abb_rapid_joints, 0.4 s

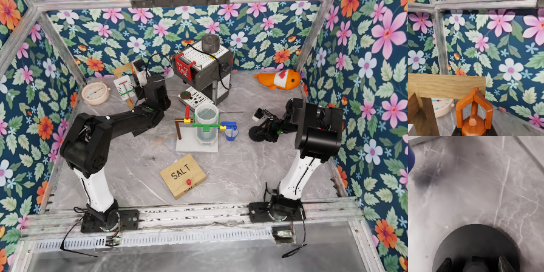R joints -18 104 53 -27 -42 -73, 343 -299 28, 33 59 -74, 87 -49 0, 39. L joints -32 105 67 38 -67 -2, 477 193 267, 82 58 0, 58 -82 0, 16. Camera -188 -35 875, 53 -2 -85, -5 -100 -1
T_ROB_R: MoveAbsJ [-17.9,104.2,53.3,-26.8,-41.7,-73.3], vmax, fine, tool0;
T_ROB_R: g_MoveTo 39.1;
T_ROB_L: MoveAbsJ [-31.8,105.5,67.2,38.2,-66.9,-1.6], vmax, fine, tool0;
T_ROB_L: g_MoveTo 16.5;

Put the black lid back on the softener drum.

T_ROB_R: MoveAbsJ [-17.9,104.2,53.3,-26.7,-41.5,-73.2], vmax, fine, tool0;
T_ROB_R: g_MoveTo 5.8;
T_ROB_L: MoveAbsJ [-31.9,106.5,65.0,40.7,-66.9,-1.1], vmax, fine, tool0;
T_ROB_L: g_MoveTo 0.0;
